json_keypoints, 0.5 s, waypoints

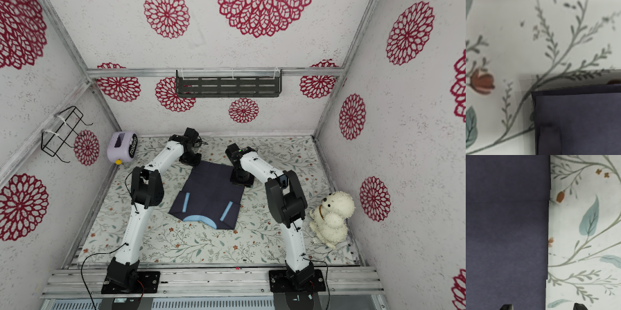R 383 -121 63, 12 -6 -99, -24 -97 3, 37. L 537 131 29, 27 -7 -96, -28 -96 -1, 11. Camera -130 -67 875, 65 -1 -76, -1 -100 0
{"right": {"points": [367.8, -114.0, 181.4, 389.5, -93.6, 61.8, 375.6, -148.8, 63.4]}, "left": {"points": [504.2, 139.4, 143.9, 532.1, 115.6, 28.6, 540.9, 145.7, 28.8]}}

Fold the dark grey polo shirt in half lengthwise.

{"right": {"points": [365.3, -109.2, 184.6, 390.5, -88.2, 65.7, 375.2, -143.1, 66.4]}, "left": {"points": [503.6, 140.8, 143.3, 532.7, 122.4, 27.9, 538.3, 141.6, 28.0]}}
